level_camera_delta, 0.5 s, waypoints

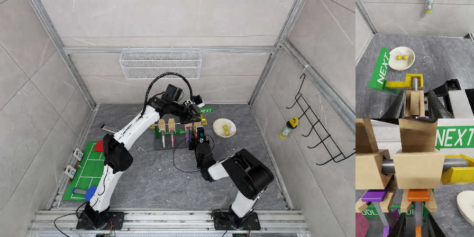R 97 744 519, -9 10 99, 100 2 9, 29. L 97 634 535, 84 53 7, 7 1 -100, 32. Camera 890, 0 77 64, 100 0 0

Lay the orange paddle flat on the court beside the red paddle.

R501510514499500498499 L500506501498500500499
